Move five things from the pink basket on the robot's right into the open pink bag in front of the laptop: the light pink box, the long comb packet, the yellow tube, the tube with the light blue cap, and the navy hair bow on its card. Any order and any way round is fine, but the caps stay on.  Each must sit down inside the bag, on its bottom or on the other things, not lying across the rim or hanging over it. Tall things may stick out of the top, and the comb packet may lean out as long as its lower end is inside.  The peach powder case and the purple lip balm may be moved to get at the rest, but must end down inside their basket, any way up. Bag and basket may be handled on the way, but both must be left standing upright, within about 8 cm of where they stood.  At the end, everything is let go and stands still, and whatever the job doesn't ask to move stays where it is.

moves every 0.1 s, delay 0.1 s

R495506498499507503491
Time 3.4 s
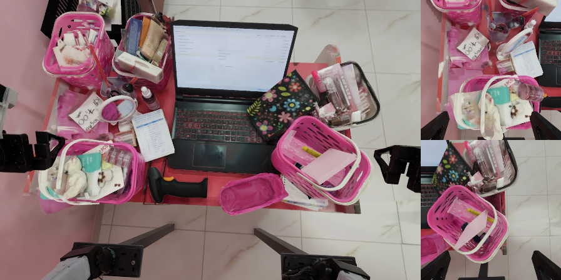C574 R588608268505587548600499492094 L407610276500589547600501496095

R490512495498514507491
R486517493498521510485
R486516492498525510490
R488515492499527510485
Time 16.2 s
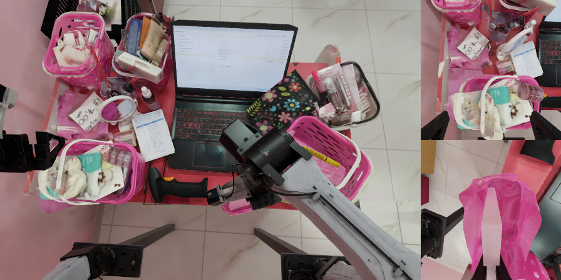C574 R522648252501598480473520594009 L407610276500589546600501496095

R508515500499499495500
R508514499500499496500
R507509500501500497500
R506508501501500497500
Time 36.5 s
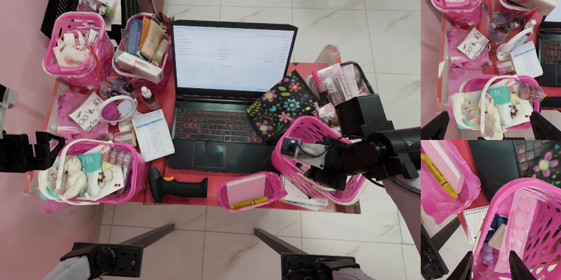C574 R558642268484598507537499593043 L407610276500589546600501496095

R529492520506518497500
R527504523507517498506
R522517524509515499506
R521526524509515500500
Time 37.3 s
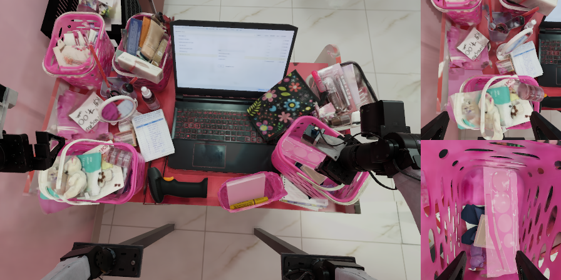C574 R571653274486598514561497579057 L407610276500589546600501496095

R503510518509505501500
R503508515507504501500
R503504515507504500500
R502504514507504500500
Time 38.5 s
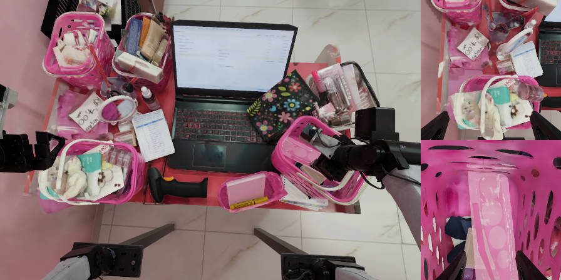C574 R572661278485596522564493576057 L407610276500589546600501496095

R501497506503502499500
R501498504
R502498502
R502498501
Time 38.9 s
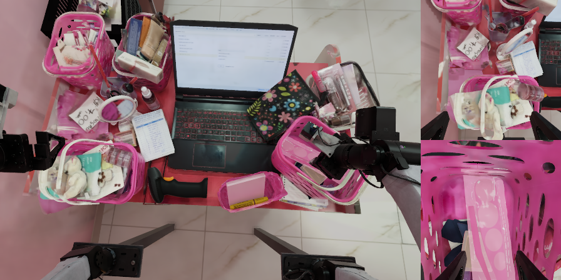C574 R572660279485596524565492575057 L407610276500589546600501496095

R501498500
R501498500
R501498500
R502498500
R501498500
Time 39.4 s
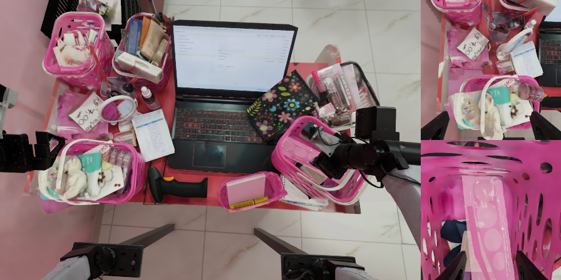C574 R572660280485596524566491575057 L407610276500589546600501496095

hold
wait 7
R496509502501498503500
R492519504503496505500
R488527506504494507500
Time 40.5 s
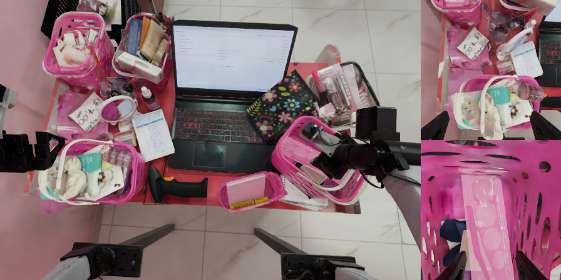C574 R572661280486596525566490575057 L407610276500589546600501496095

R485530506503492508500
R486525508504492507500
R488523509503494506500
R491522507502496505500
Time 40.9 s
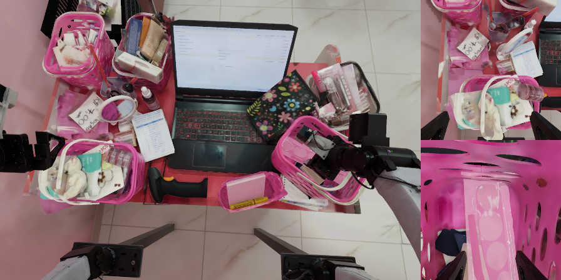C574 R570667280480594527563491577057 L407610276500589546600501496095

R492521506502497505500
R494517503501497504500
R494516502500497504500
R494516502500497504500
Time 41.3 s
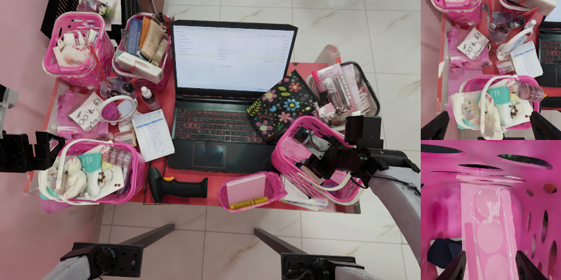C574 R569670282478593529563491577057 L407610276500589546600501496095

R493519501500497504500
R493520500499497504500
R494517500499497503500
R495514500499498503500
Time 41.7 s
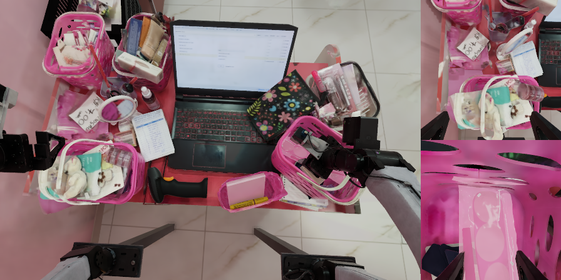C574 R568673283476592530562491578057 L407610276500589546600501496095

R495512499499498503500
R495511497498498503495
R495511497498498502495
R495511497498498502490
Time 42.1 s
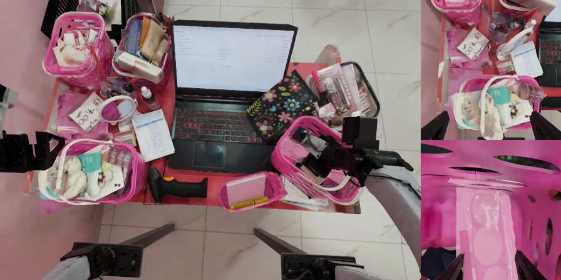C574 R568673284476592531562490578055 L407610276500589546600501496095

R496510497498498502490
R498507497499498501490
R500504497499499500490
R500504497499499500490
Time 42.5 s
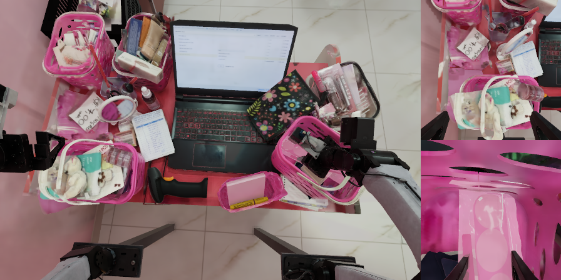C574 R567675284473592530562492578044 L407610276500589546600501496095

R500504497498499500495
R500504497498499500495
R500504497498499500495
R500504496498500500505
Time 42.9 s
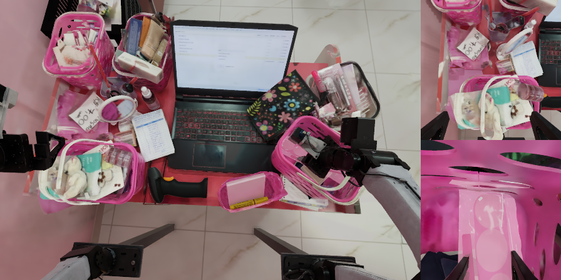C574 R567675284473591530561492578044 L407610276500589546600501496095

R500503497
R500504496
R501504497
R501503497
R500503497
R500503497
R501489494499501500500
R503474492499503501500
R503472492
R501464494503504505500 L515499502500503496494
R501458501508505509500 L530498505499506492494
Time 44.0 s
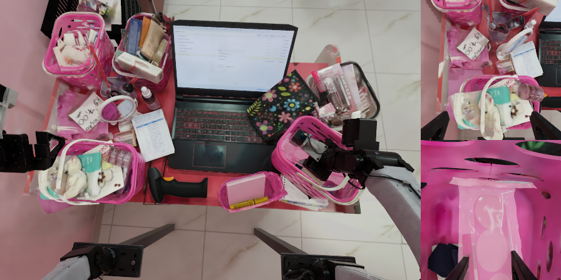C574 R567673280472592527562496579044 L407610276501589546600501496093

R499452505511506512500 L544497507499508488500
R497458506511505510500 L537497506499507489500
R495462506511504511500 L537497505499506487494
R495464506512504513500 L539496505499506486494
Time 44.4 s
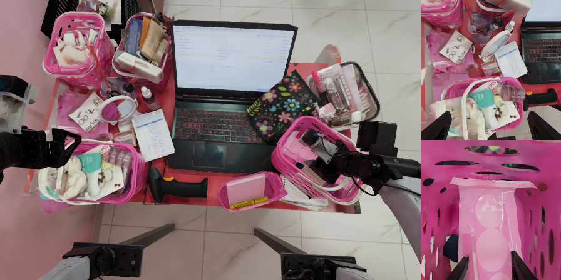C574 R567665279466588533565496576044 L417610278511588545599493488088

R497465505513504515500 L548495507499508485500
R496470505512503512500 L539495506499506487500
R494469506512502513500 L539493508500506487494
R494468506513501513500 L541492509500506486494
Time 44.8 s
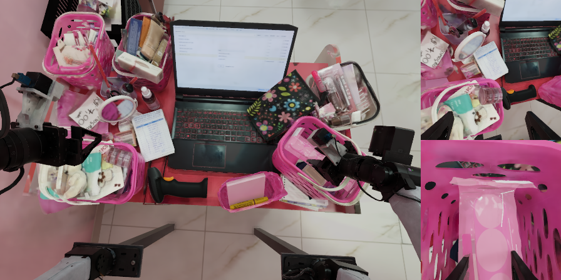C574 R567660280458581540567498574044 L429611279525588541596482481082

R495465505515501515500 L549491510501508485500
R496468505513501512500 L539492509501507487500
R495467505514500512500 L539492510501506487493
R494465506514499513500 L541491510501507486493
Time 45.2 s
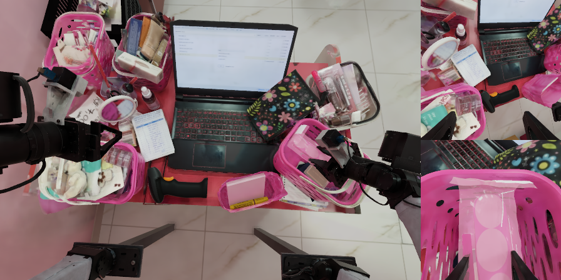C574 R567656280449572547569501573044 L442610281538585538592471474076

R495463505516499515500 L550491511501509484500
R495466506514499512500 L540491510501507486500
R490464509514499511500 L540490510501507486494
R484462514514499511500 L543490510501507485494
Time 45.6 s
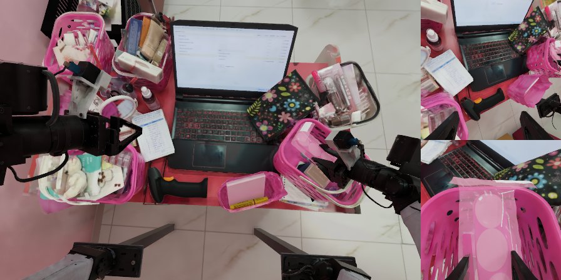C574 R566651280442562553569503573044 L454610283550580534586460468070

R481459517515501512500 L550490510500509484500
R483463515513501510500 L541490509501507486500
R480459518513503509500 L541490510501507486494
R477455523512504508500 L543488510501508485494
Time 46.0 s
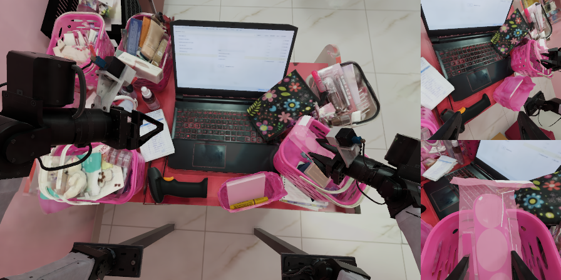C574 R561646283437552557569503573044 L466610285561574529578450462065

R472451526512505508500 L550489510501510484500
R480456523511506506500 L541490508500508486500
R486452520511511506500 L541488508501508486493
R488446517512514506500 L544485508502509485493
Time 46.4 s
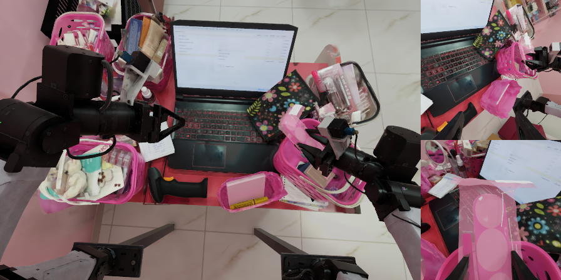C574 R552639288434545560569504573044 L478610287571567522569441458059

R484439515513516506500 L551486509502510483500
R489446513512514505500 L542488508501509486500
R489453509511516506500 L541487508501508485494
R486457506511518506500 L543485509501509484494
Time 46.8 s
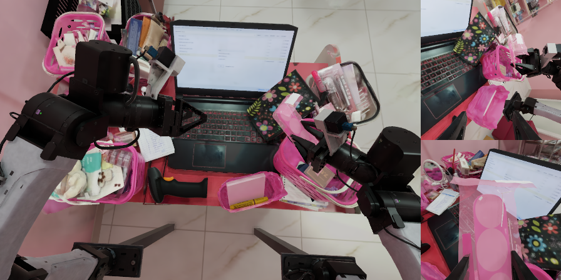C574 R546630290438538568575503567044 L490610289580559516558433454053

R480457502512519506500 L548484508502510483500
R487458503513518506500 L542485506502509485500
R494460505513519506500 L536485505502508486494
R497463505512518506500 L531483505502507487494
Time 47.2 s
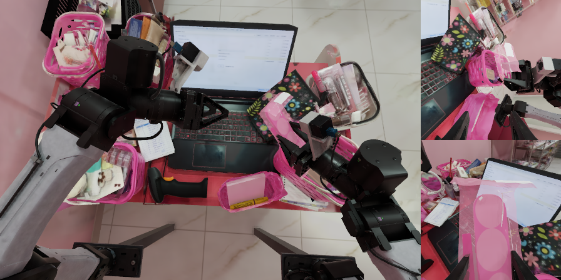C574 R537626289444535575580502559044 L502610291587549509547427451047

R496464503512517506500 L530484505502507488500
R497463502513515506500 L527486504502506490500
R501463503513514507500 L523488503502506491500
R502463504512512507500 L519488502502505492500
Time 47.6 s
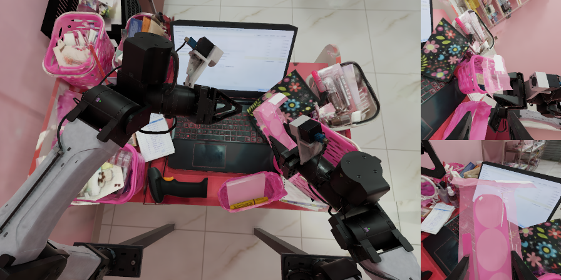C574 R533625288451533581585500552044 L510608292591542505538423449043

R502463504512511507500 L517488502502505493500
R501463503512510507500 L516490501502504493500
R501463502512509507500 L516490501502504494500
R501464501512509508500 L516492500502504494500
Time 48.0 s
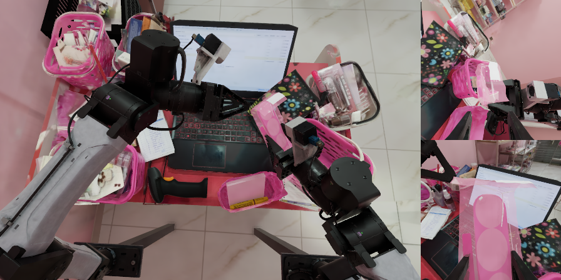C574 R531624288456532584588499547044 L513607293593538503534421448043

R502464501511508508500 L513494500502504495500
R504464501511507508500 L510494500502504496500
R506464502511506508500 L508493500502503496500
R505464502511505508500 L507493500502503497500
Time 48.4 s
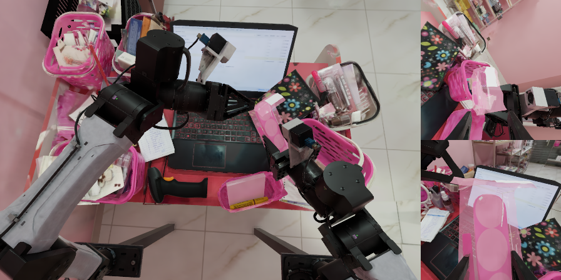C574 R530624287458531585590498544044 L515607293593536502532421448043

R504465502510505507500 L506494500502503497500
R504466502510504507500 L506494500502502497500
R503469502509503506500 L505496499501502498500
R502475502507502505500 L504497499
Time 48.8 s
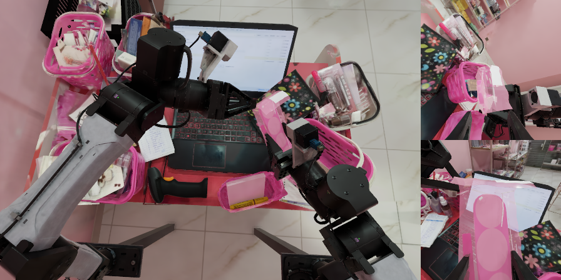C574 R531621287460528587591499542044 L516606294594534501530421447043

R501484502504501503500 L502498500
R500490502
R499493501
R500496500
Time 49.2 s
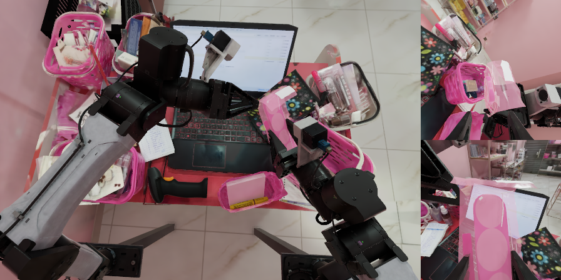C574 R532615288461521590592500540044 L517605293594533500528421446043

R500500500
hold
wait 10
L511504499
L521506498
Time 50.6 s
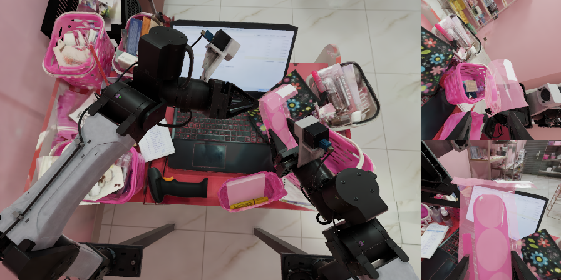C574 R532615288461520590592500540044 L517605293594533500528421446043

L527507498
L526505499
L516501502
L512499504503497499500
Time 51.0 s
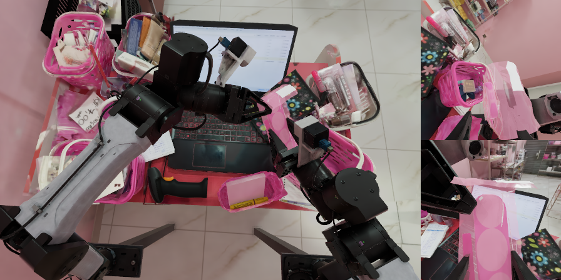C574 R532615288461520590592500540044 L524608291594534497528420447043

L511499504503498499500
L513500503503498499500
L513501503
L512501502
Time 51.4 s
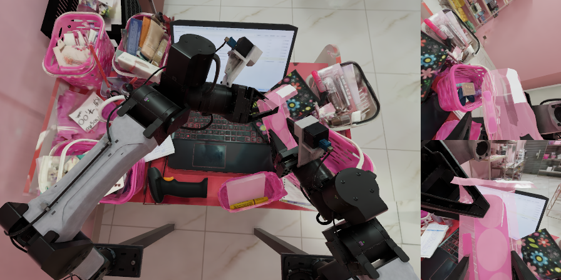C574 R532615288461520590592500540044 L528608292594534498528420447043

L511500503
L511500503
L508499502
L506499502
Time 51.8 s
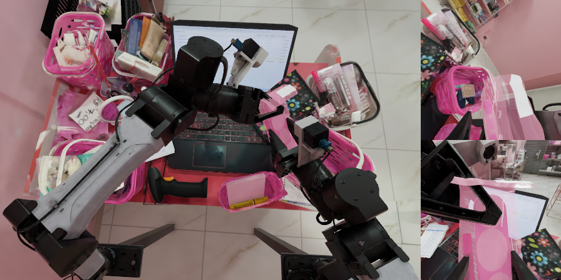C574 R532615288461520590592500540044 L531609292594534499528420447043

L503498502
L503498502502499499495
L503498502502499499495
L503498502502499499490
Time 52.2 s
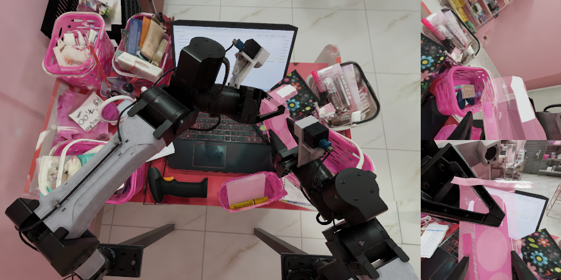C574 R532615288461520590592500540044 L531610292594534499528420447039

L503499501502499499490
L502499501501500500490
L501500500500500500490
L500501500500500500490
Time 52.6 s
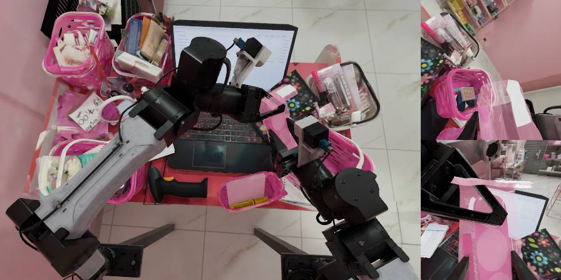C574 R532615288461520590592500540044 L532609293594533500528421446025

L499501500500500500490
L499500498499501500490
L499500497499501500492
L499500497499501500493
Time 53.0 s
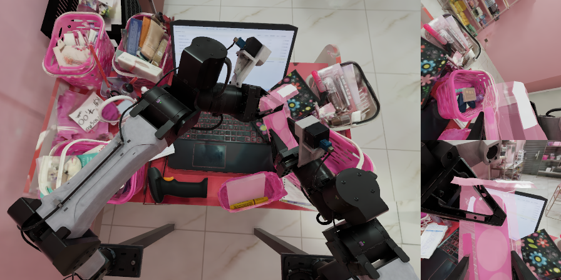C574 R532614288461520590592500540044 L532609293594533502529421446014

L499499497500502499494
R498500500 L499498497500503499494
R498500500499500503500 L499497496501503499495
R498499500499500503500 L499497495501503498495
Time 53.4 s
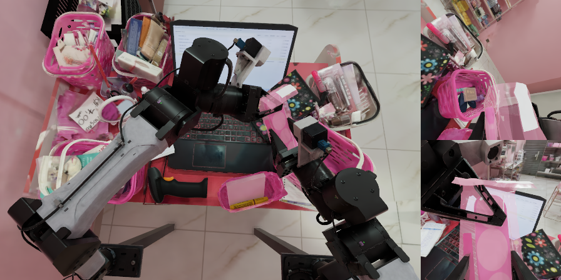C574 R532615288462521590592497540044 L532610294594535503531421447011

R498499500499500503500 L500496495501504498505
R498499500499500503500 L500496495501504498500
R499497500500500504500 L501494494502504498500
R499497500500500503500 L501494494502504498500
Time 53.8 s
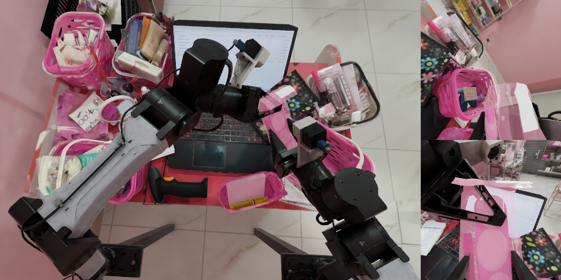C574 R532616288462522590592497540044 L532611293594535503531421448010

R499497500500500503500 L501494495502503498500
R499497501 L500494496502503498500
R499497501 L500495496501503498500
R500497501 L500495497
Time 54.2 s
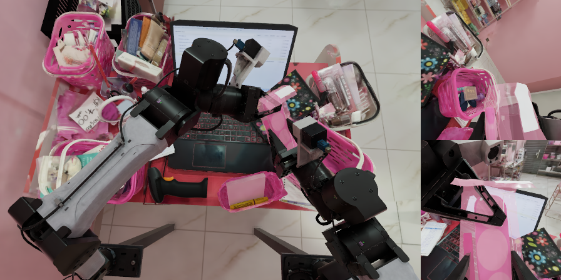C574 R532615288461521590592499540044 L532611293594535502530421447010

R500498501 L501495497
L501496498
L502496498
L502496498
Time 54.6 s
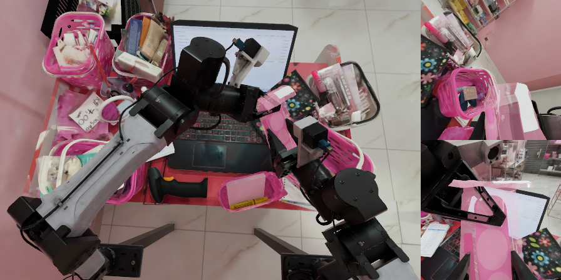C574 R531615288460521589591501541044 L531610293594534500529421446010

L502497498
L502497498
L502497498
L502497498
L502497498
L502498498
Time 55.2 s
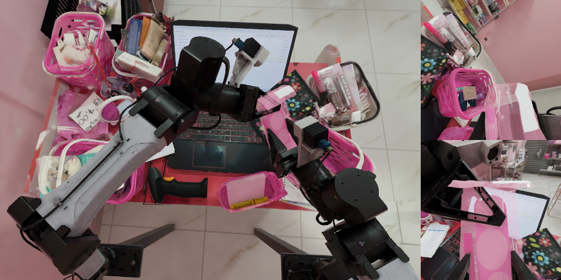C574 R531615288460521589591501540044 L531610293594534500528421446010

L501498498
L501498498
L501498498
L501499498
R500501500501500499519 L501499498
R500501500500500499519 L501499498
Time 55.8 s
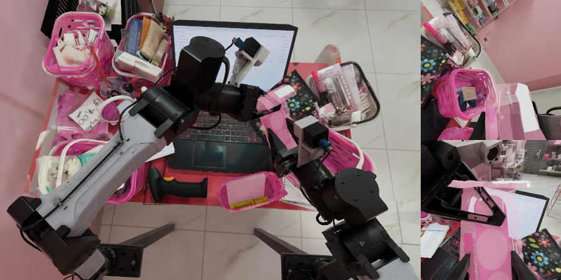C574 R531614288460520590591501540047 L532609293595533500527421446009

R501503499500500498512 L500501501500498502505
R502505498500500496500 L493507516501492504500
R501505498500500496500 L490508521501490505500
R501505498500499496500 L492508519501491504500
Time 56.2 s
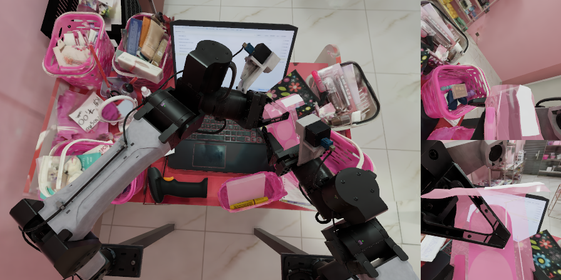C574 R531614289461519590592503540061 L534607287595529492520419444008

R510504485497498495500 L492508518501491504500
R518504473495497495500 L493507515501492504500
R520503469495497495500 L495506511500494503500
R520514477489494492500 L490506493506499505500
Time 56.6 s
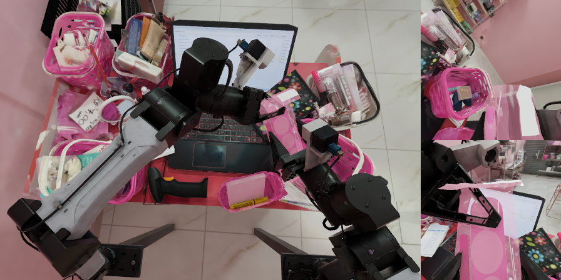C574 R535611285461519590592501540061 L533608291595532498525420445008

R519530487481490488500 L484506477513502506500
R521537493476488486500 L478507465518505507500
R518533491476485486500 L477507460521507508500
R514534488476483486500 L479510460523508508500
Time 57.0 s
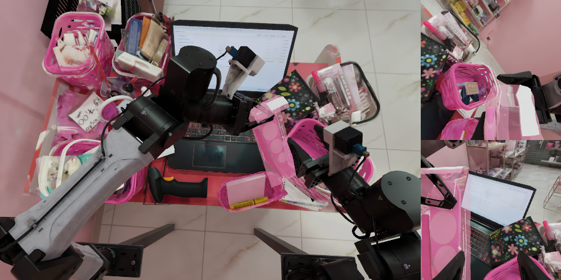C574 R544613282462530587591498541061 L527608287593536502530426439008

R514533486476482487500 L481516459523509509500
R514531485476482487500 L481520459522509510500
R515531484476482487500 L481519460522509511500
R514531481476483487500 L481518461522509511500
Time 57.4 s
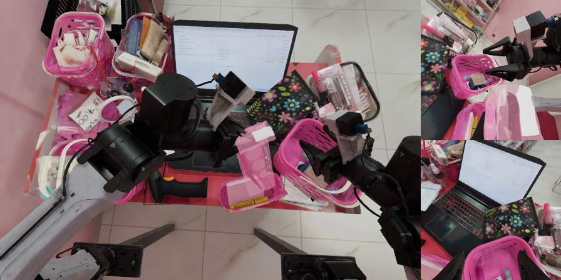C574 R552621283460554574586495550061 L518607276591541505530444423008

R515531479476484487500 L480518461522509511500
R515531478476486486505 L487519473515507509500
R516530478476487485505 L495519486509505507500
R517530477477489484506 L502519497503503505500
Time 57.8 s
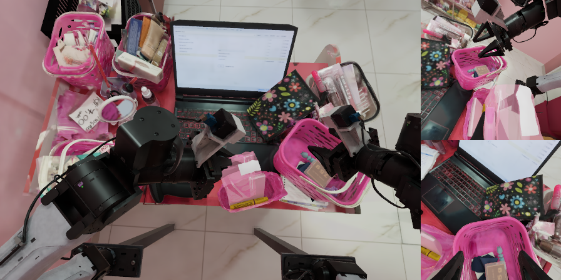C574 R560628282462575554578495562065 L511606264588546509527466410008

R520530477477491482500 L504522498500503505500
R521530476477492481505 L505521497498503504500
R522529477477493481500 L505520497498503504500
R523530477477494481505 L505517497498502503500
